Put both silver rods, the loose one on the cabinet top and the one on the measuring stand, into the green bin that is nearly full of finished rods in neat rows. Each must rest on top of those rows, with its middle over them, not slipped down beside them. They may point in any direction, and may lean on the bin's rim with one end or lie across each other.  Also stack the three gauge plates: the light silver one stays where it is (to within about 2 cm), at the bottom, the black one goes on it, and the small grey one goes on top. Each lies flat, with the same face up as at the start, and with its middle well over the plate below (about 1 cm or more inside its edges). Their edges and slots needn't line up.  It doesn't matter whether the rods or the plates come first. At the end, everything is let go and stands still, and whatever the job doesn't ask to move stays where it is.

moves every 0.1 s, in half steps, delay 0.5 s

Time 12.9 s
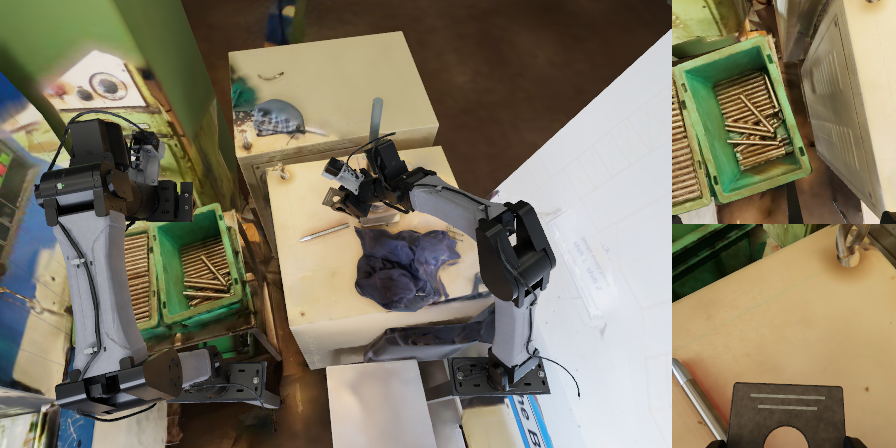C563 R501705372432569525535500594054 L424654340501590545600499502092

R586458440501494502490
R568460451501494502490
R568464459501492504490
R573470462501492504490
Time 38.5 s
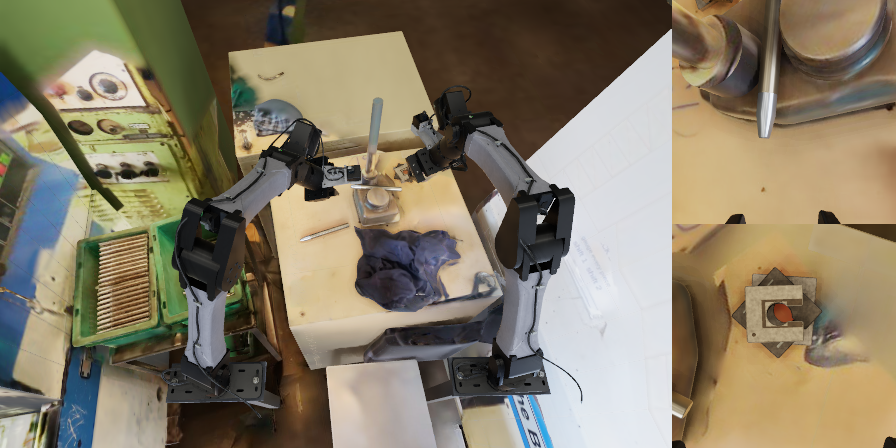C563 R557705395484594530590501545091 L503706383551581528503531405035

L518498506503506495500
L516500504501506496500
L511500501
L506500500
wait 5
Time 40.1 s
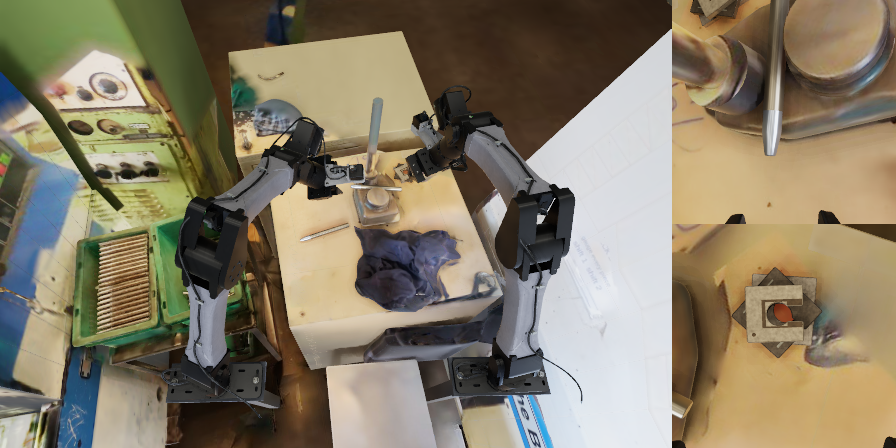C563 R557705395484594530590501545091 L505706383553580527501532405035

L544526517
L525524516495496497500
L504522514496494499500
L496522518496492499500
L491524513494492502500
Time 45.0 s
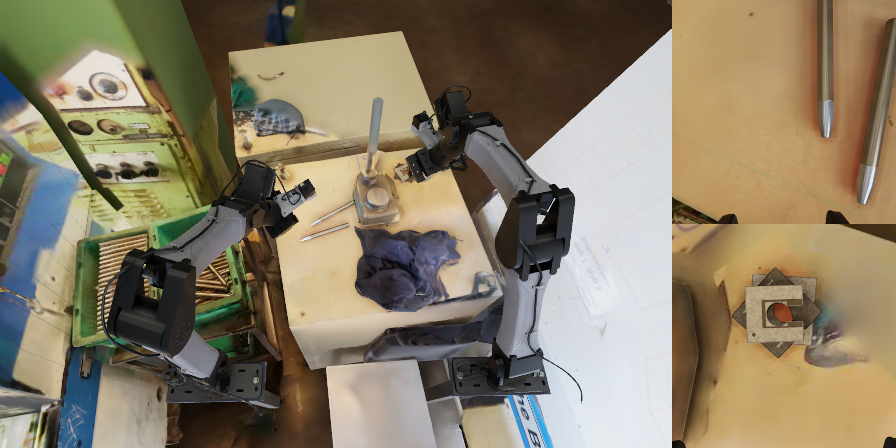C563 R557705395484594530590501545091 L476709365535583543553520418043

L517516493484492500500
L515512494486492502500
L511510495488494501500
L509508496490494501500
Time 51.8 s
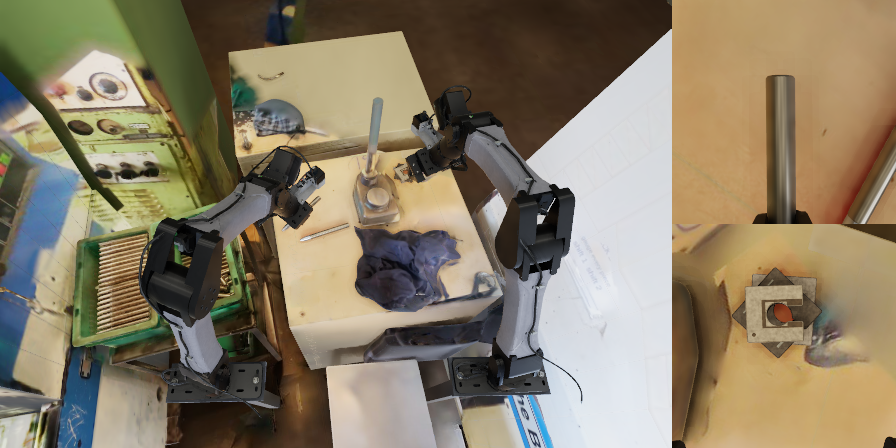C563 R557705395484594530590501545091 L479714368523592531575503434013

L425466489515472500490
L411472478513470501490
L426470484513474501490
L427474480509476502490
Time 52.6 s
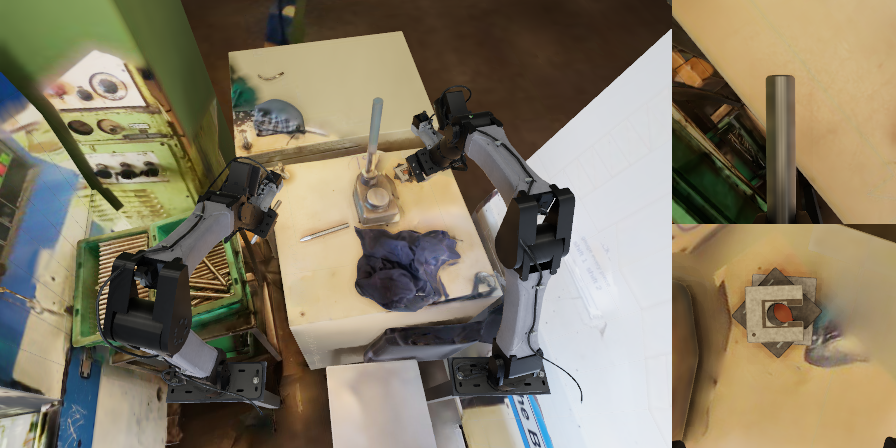C563 R557705395484594530590501545091 L457711361514592537590504456013

L422484465505474503490
L409482460504468501490
L429484467505476503490
L432482468504476501490
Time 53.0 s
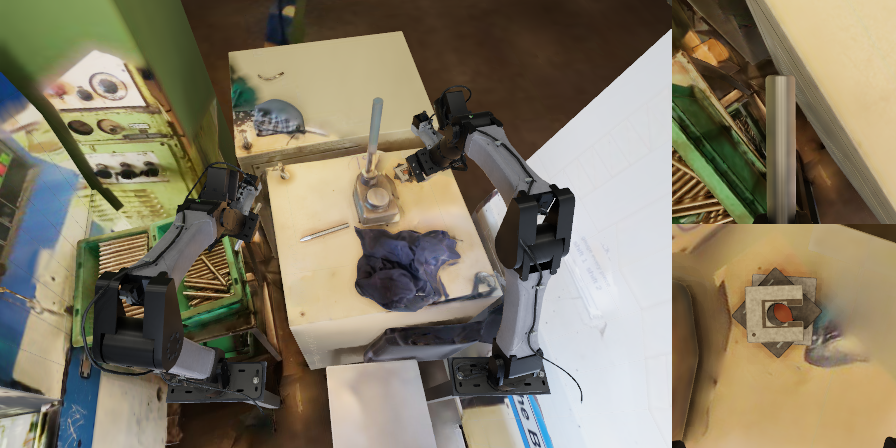C563 R557705395484594530590501545091 L444709356508592538595504469013

L429484467504476501490
L415484460504472501490
L413484459506472498490
L417486460506474498490
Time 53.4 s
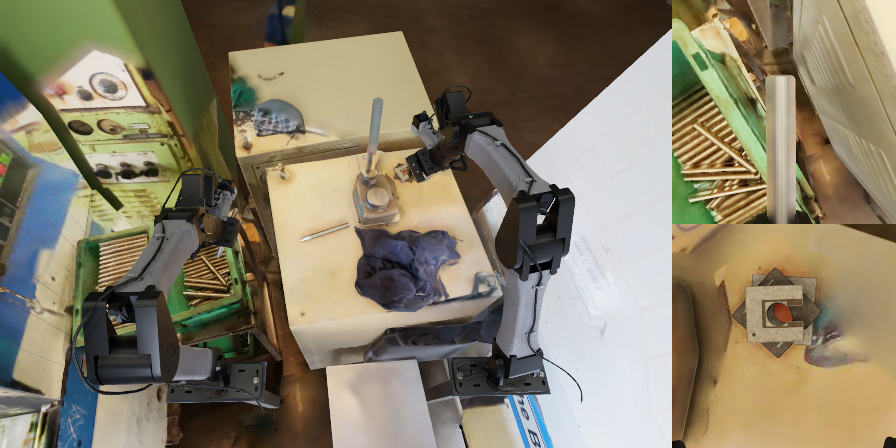C563 R557705395484594530590501545091 L434709352504592539598504481013

L420486463506476498490
L421494467506478500490
L421500473507478502490
L420506478509476502490
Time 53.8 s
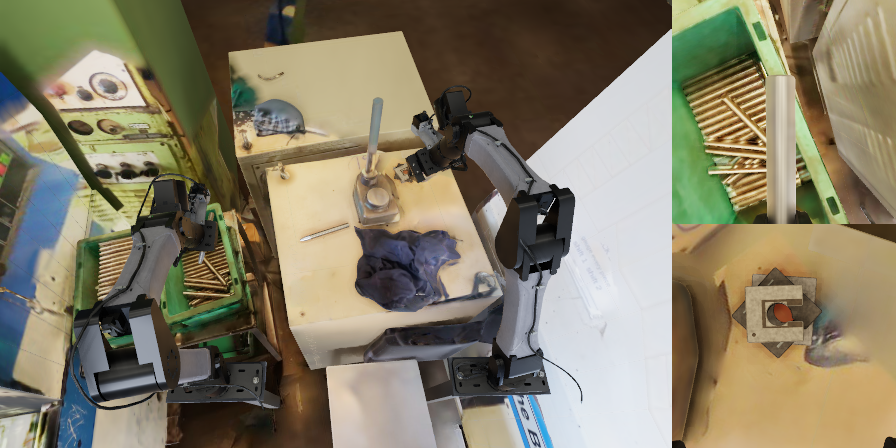C563 R557705395484594530590501545091 L422707348498592539600504497013

L441506487507484504490
L437514488507482504490
L430518487507480504490
L414524481507472504490
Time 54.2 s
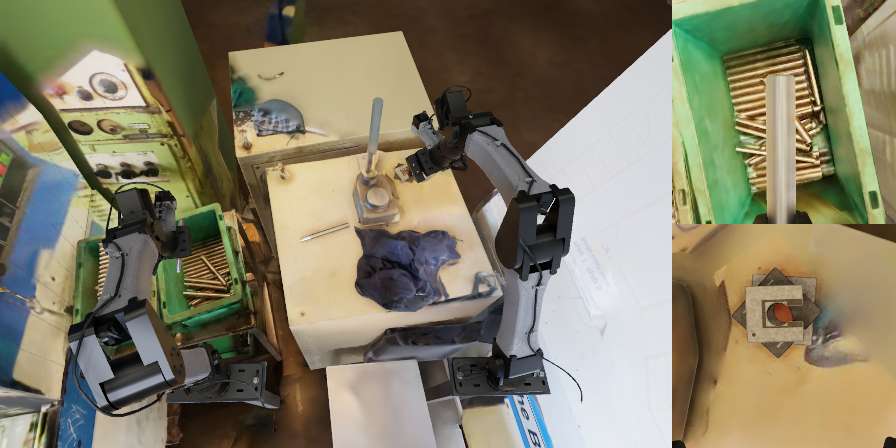C563 R557705395484594530590501545091 L407707343492592538599502516013

L412530480508470506490
L414532481508470506490
L414536481508470508490
L433524489508476508490
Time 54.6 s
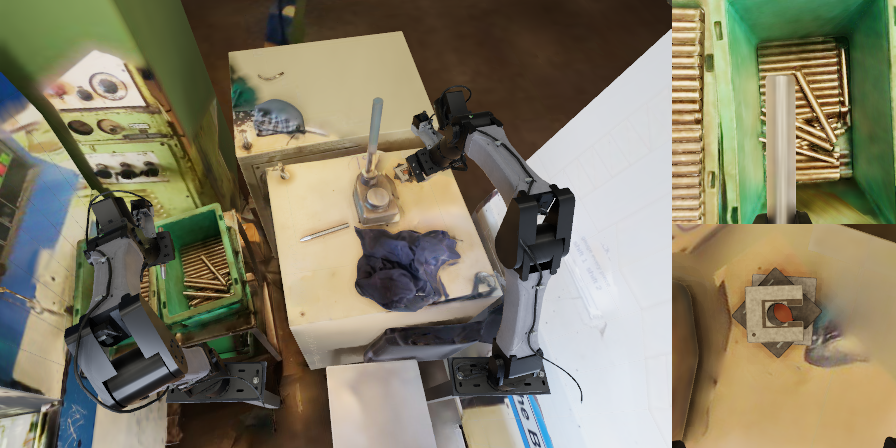C563 R557705395484594530590501545091 L397708339488592536596501529013

L433526489508476508490
L428530486507474511490
L416540479504468509490
L429532481504474509490
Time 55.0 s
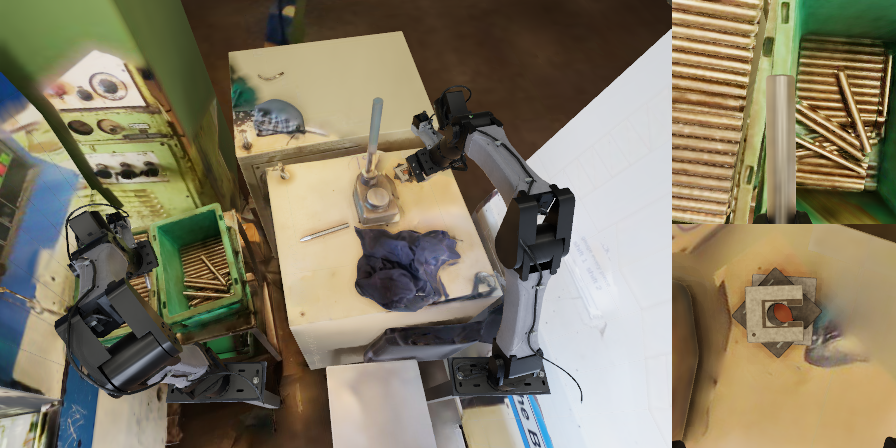C563 R557705395484594530590501545091 L385714334483593533590501544013

L434536484505472511490
L430542487507470513490
L428552484505466511490
L442542484504472509490
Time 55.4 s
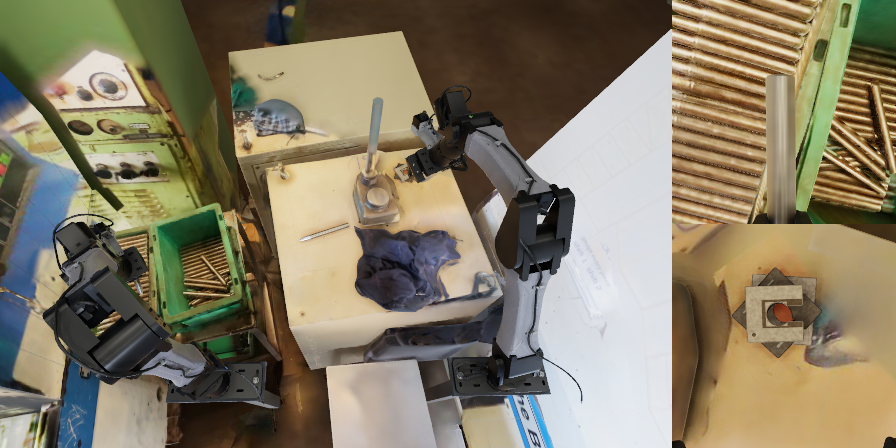C563 R557705395484594530590501545091 L376720331480593531583499555013

L458536490505480511490
L468528498505486513490
L475534498505488513490
L480534495503490510490
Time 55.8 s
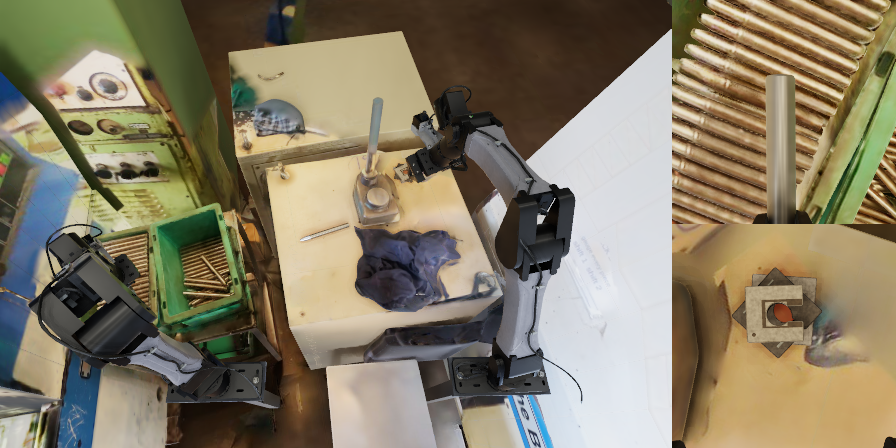C563 R557705395484594530590501545091 L368728328477593528575499566013

L481526497503490512490
L479518497503492512490
L479514499503492512490
L483514498503494510490
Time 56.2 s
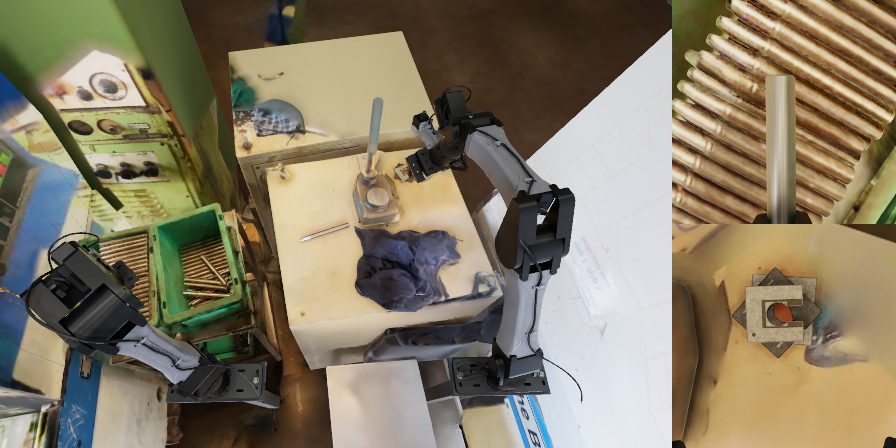C563 R557705395484594530590501545091 L364736327475593526569499572013

L484514496503494510490
L486516495503494510490
L486512495503496510490
L486506495501496510490
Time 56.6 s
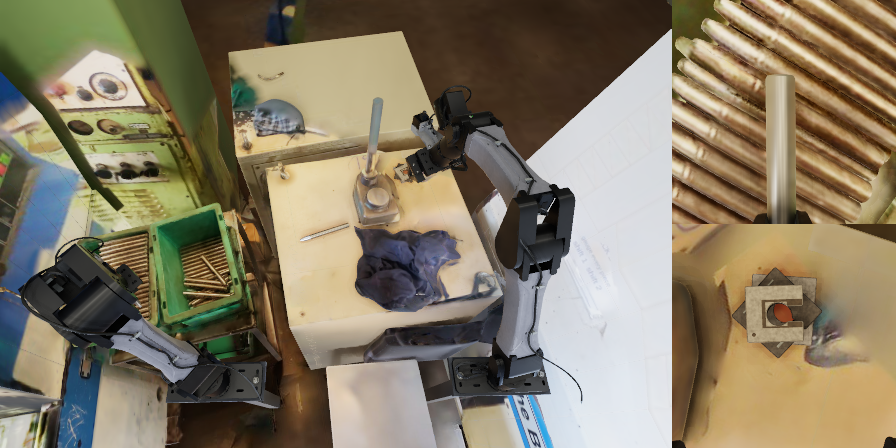C563 R557705395484594530590501545091 L364741327474593525567499575013

L486500495501496510490
L486498495501496510490
L486498495503496510490
L488498495502498508490
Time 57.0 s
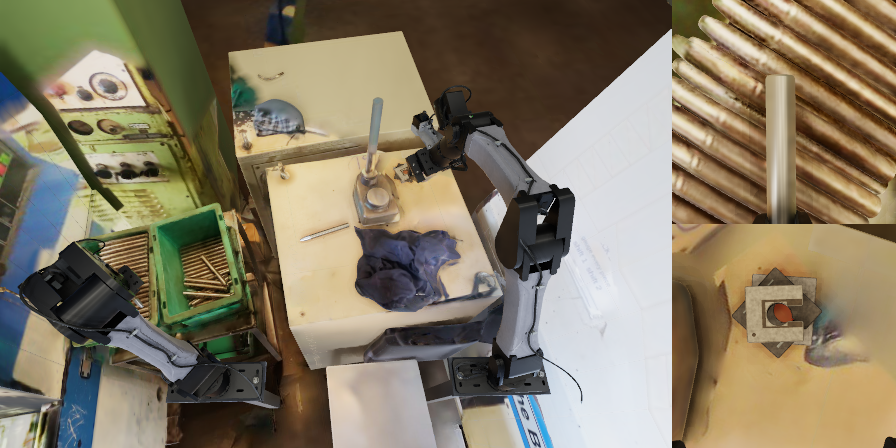C563 R557705395484594530590501545091 L363743327474593525566498575013

L490498494500498508490
L490498494500498508490
L490500494500498508490
L490498494500498508490
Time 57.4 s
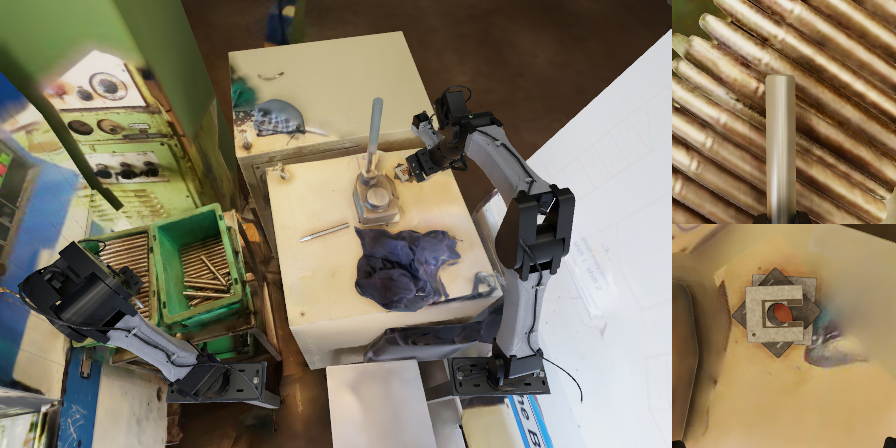C563 R557705395484594530590501545091 L363744327473593525565499576013

L490498494500498508490
L490498494500498508490
L490498494500498508490
L490498494500498508490
L490498494502498506490
L491496498502498506490
L492496500
L492496500
L494496500
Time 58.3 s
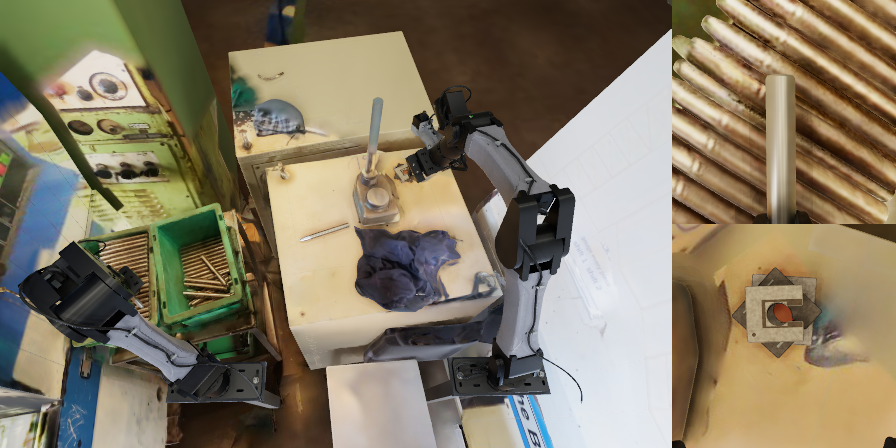C563 R557705395484594530590501545091 L363744327472593525565499576013

L496496499
L496498499
L496498499
L496496499
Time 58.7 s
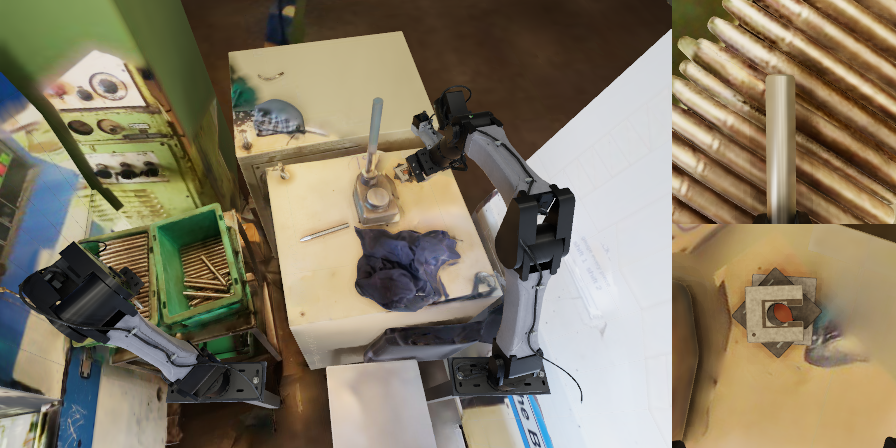C563 R557705395484594530590501545091 L363744326471592525565500576013

L496498499
L496498499
L498498499
L499502496500500500490
L500508494
L502512493498500499490
L502518493497500497490
L504516493
L504514493497500497490
L504510491495500497519
L504510491495500497519
L504468493495504497515
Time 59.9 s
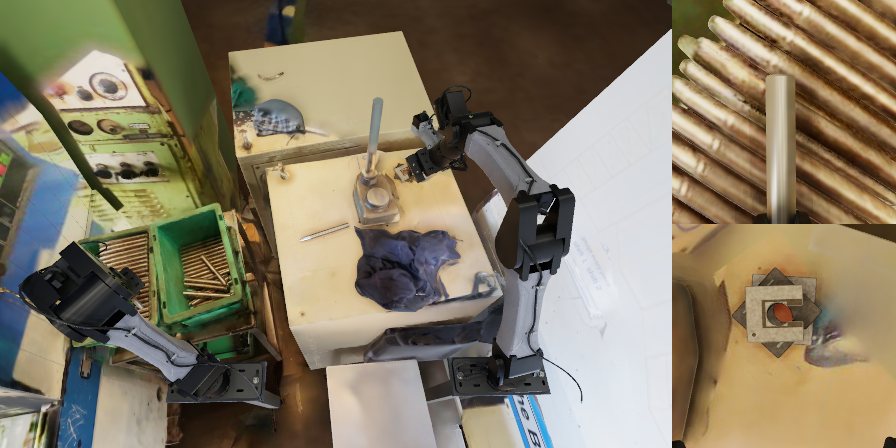C563 R557705395484594530590501545091 L363745326471593524565500576013

L505426497497508495500
L516408506499524496500
L522396521506540498500
L553424519503548497500
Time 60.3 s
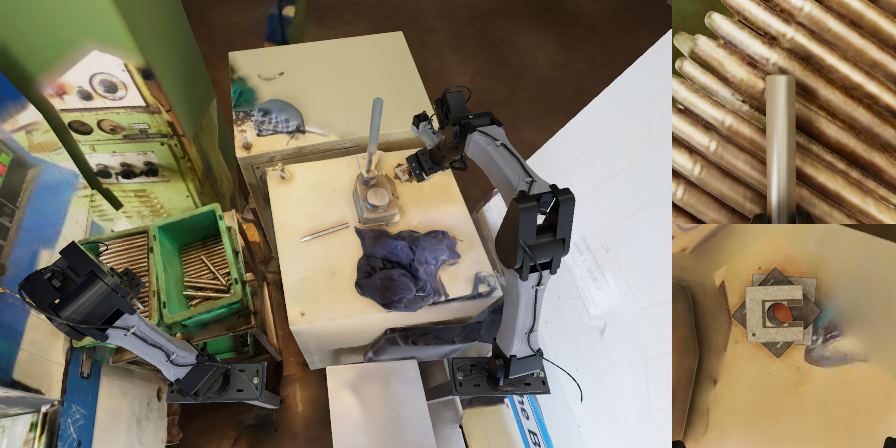C563 R557705395484594530590501545091 L363746326471592524565500576022

L587456510497550490500
L592476505495544489500
L607480505495546489519
L609478505496546491519
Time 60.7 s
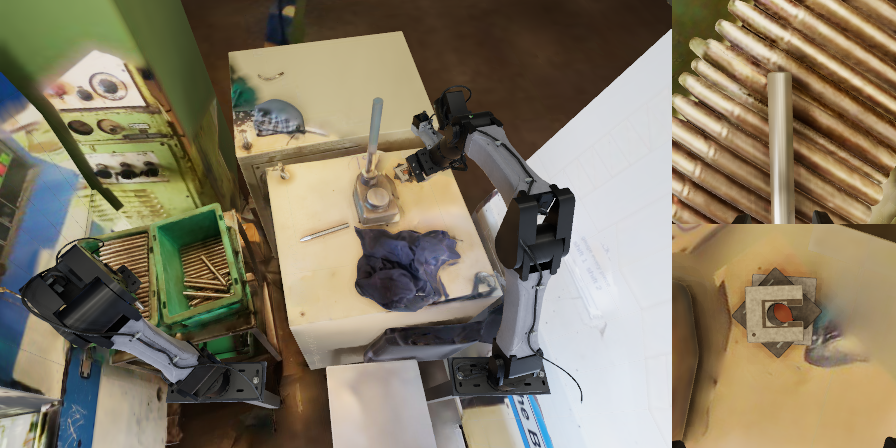C563 R557705395484594530590501545091 L363738326471593525567501574030

L596476504498542492510
L597472508498542494500
L599474507498544494500
L594480504496540493500
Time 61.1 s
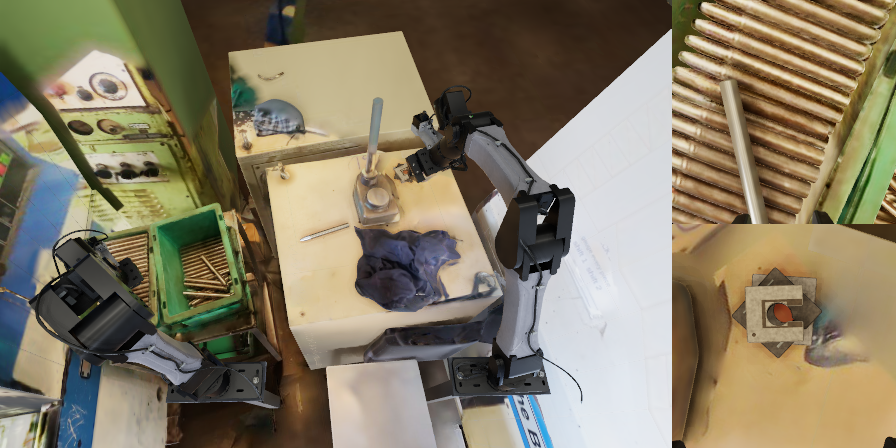C563 R557705395484594530590501545091 L370730329476592531580501560034

L596480502496542493500
L598482503496544493500
L591486499496540493500
L595486500496542493500
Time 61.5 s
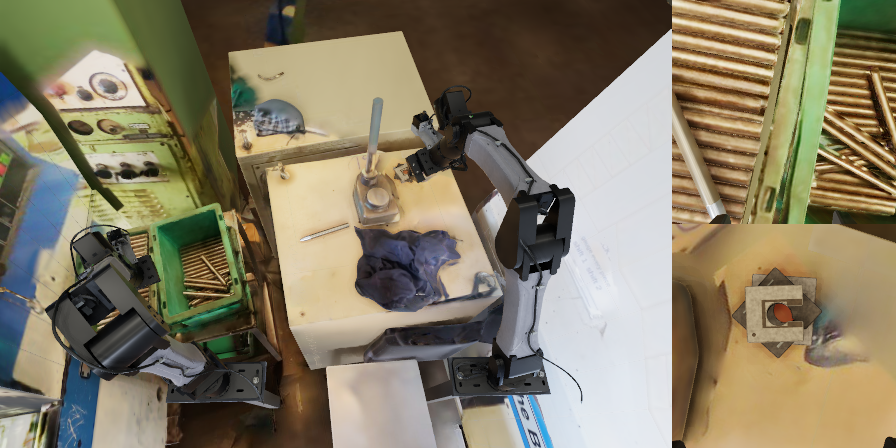C563 R557705395484594530590501545091 L383727332481592535590502544048

L599486499496542493500
L590488497496538493500
L591488499497540495500
L594490502497542495500
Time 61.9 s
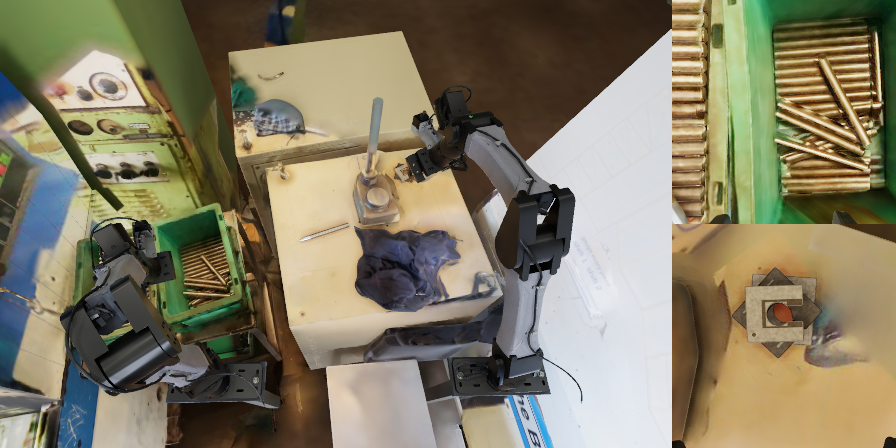C563 R557705395484594530590501545091 L395723335488592537597503525048

L584492499497538495500
L583488503497538497500
L584484507499538496500
L579482508499536496500
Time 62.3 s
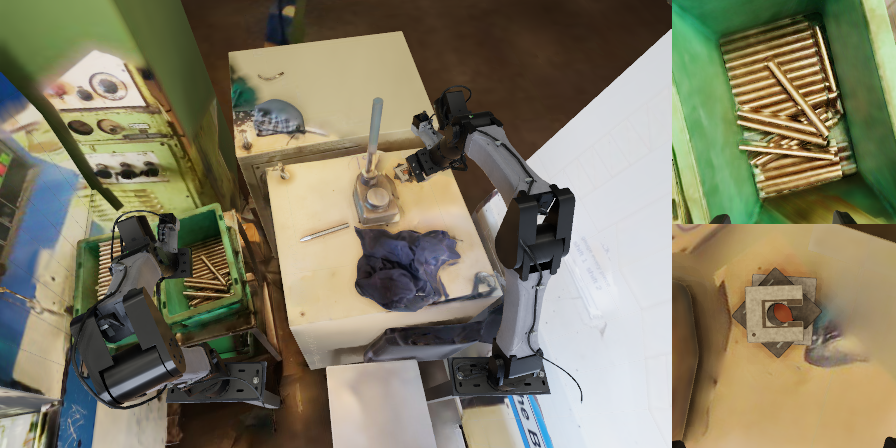C563 R557705395484594530590501545091 L406721338494592539600503507048

L583486509497538497500
L586490511495540497500
L577490511495536497500
L578488513495538497500
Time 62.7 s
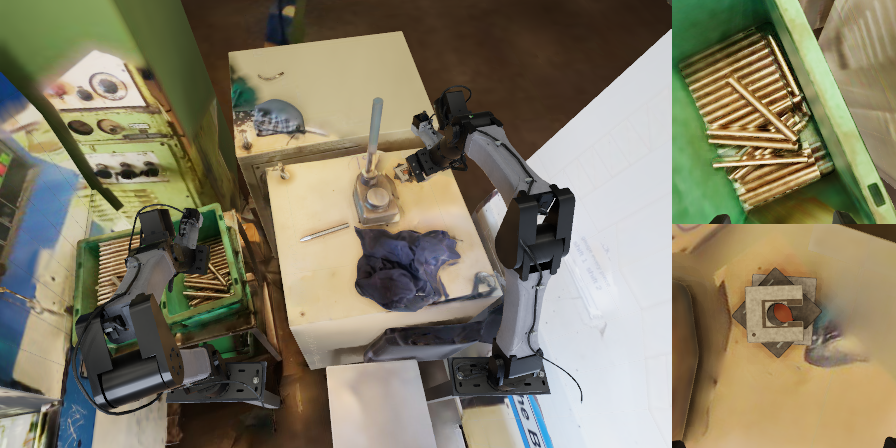C563 R557705395484594530590501545091 L418720341501592540599504489048

L580488512496538499500
L573486512496536499500
L578486513496538499500
L580486512496540499500
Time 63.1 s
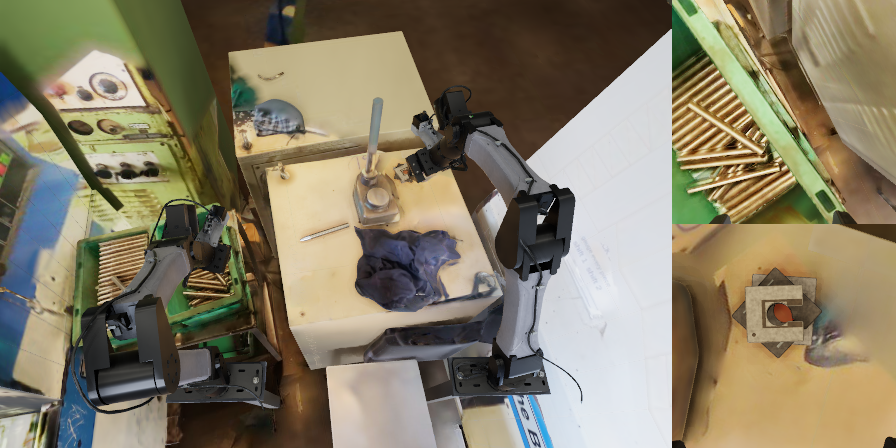C563 R557705395484594530590501545091 L431720343508592538596504471048

L572488508496536499500
L577486509496538499500
L579486510496540499500
L575488509496538499500
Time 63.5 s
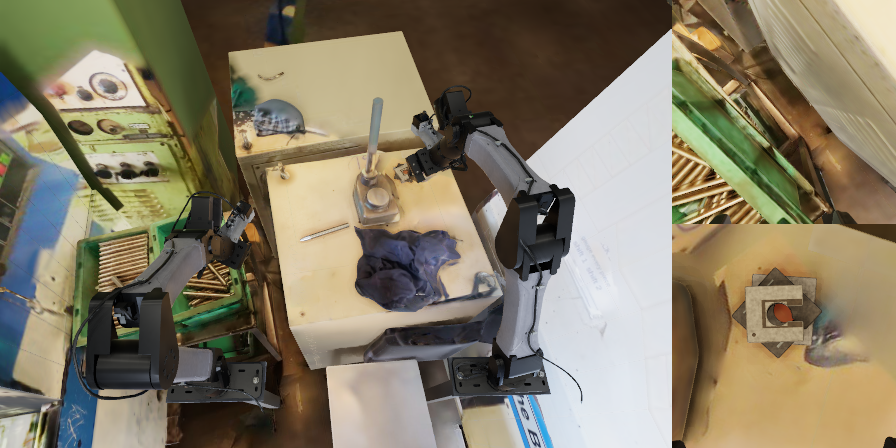C563 R557705395484594530590501545091 L442719346514592536589504455048

L579488508495540497500
L583488507493542498500
L574488505493538498500
L580488506493540498500
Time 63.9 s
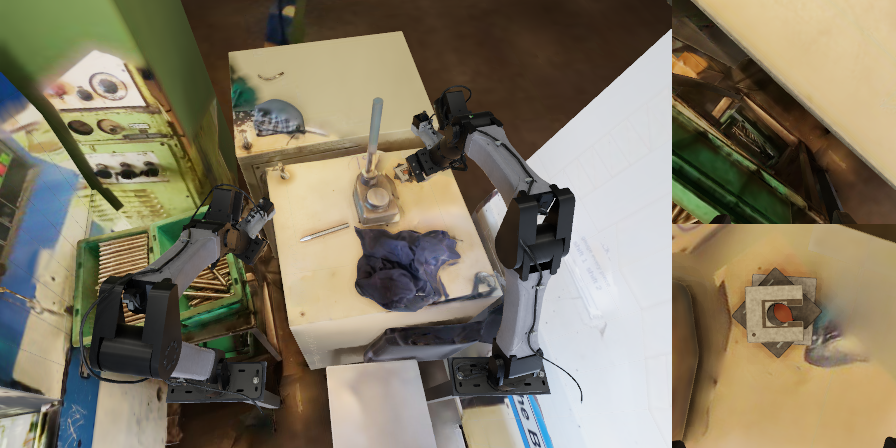C563 R557705395484594530590501545091 L453718350518592534580506441048

L575490503494540500500
L575490501494538500500
L566490499493534498500
L552492495491528498500
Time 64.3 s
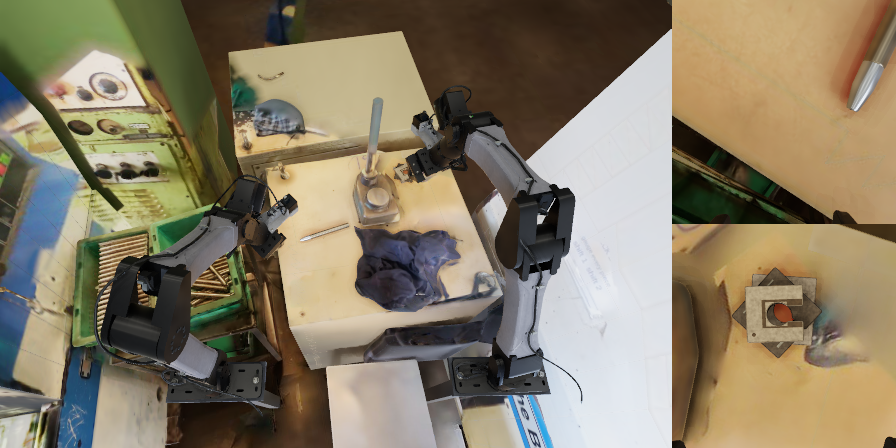C563 R557705395484594530590501545091 L465718353523592531568507427048

L544492495491524498500
L539494490491520498500
L534494487491518498500
L530496488491516498500
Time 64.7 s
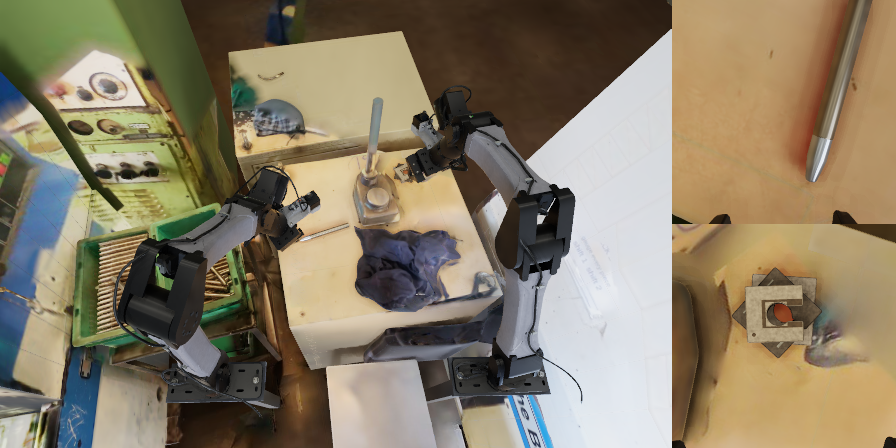C563 R557705395484594530590501545091 L476717357527592528556508417048

L528496489491516498500
L528496489491514498500
L528494489491516498500
L526494487491514498500
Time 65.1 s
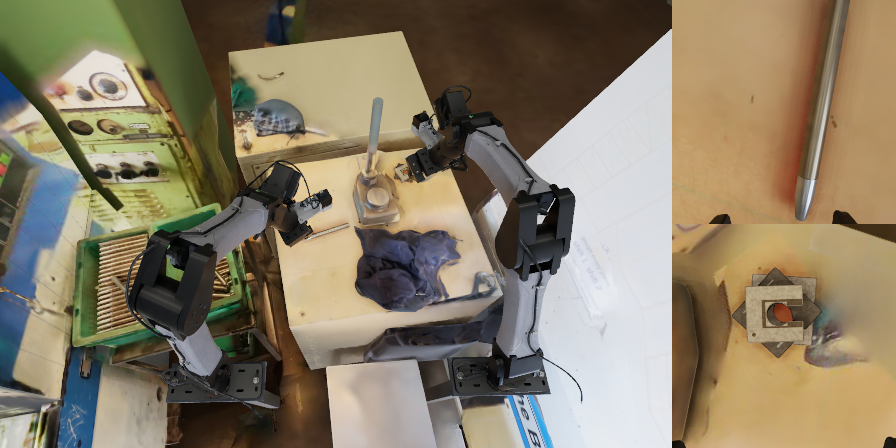C563 R557705395484594530590501545091 L482716359529592526549509413048

L519496487491512498500
L514496484491510498500
L510498483491510498500
L510496485491510498500
